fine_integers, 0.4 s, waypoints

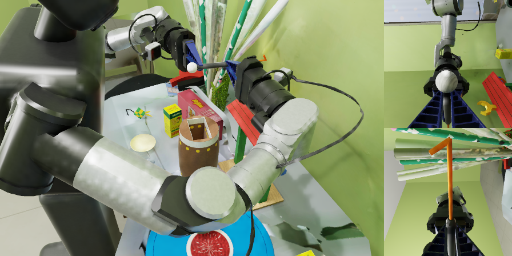R 399 74 436, -15 99 0, 1 0 -100, 13. L 320 82 435, 18 -98 0, 0 0 -100, 13. Camera 169 -611 851, 14 73 -67, 98 -19 0
39913,7403,43553,-15693,-1277,1154,1264,32006,8177,43489,-1923,21291,-21191,1261

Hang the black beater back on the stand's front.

39814,7425,43559,-15691,-1283,1161,0,32006,8177,43489,-1928,21295,-21185,6236
